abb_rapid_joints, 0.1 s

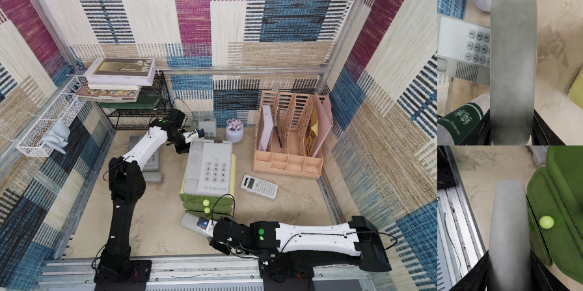R joints 81 58 37 -28 18 4, 98 -34 131, 39 57 -73, 90 -40 17, 52. L joints -21 134 128 -59 9 54, 507 85 120, 31 -30 -90, -93 -26 -24, 48. Camera -133 -53 896, 64 -1 -77, -2 -100 -1
T_ROB_R: MoveAbsJ [81.1,58.2,36.7,-27.9,17.5,4.4], vmax, fine, tool0;
T_ROB_R: g_MoveTo 51.9;
T_ROB_L: MoveAbsJ [-20.5,133.6,127.9,-59.4,9.4,54.3], vmax, fine, tool0;
T_ROB_L: g_MoveTo 47.6;

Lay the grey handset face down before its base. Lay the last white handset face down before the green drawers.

T_ROB_R: MoveAbsJ [75.4,57.7,31.1,-19.1,7.4,-5.3], vmax, fine, tool0;
T_ROB_R: g_MoveTo 10.8;
T_ROB_L: MoveAbsJ [-20.8,138.4,130.3,-62.2,10.9,60.5], vmax, fine, tool0;
T_ROB_L: g_MoveTo 2.9;
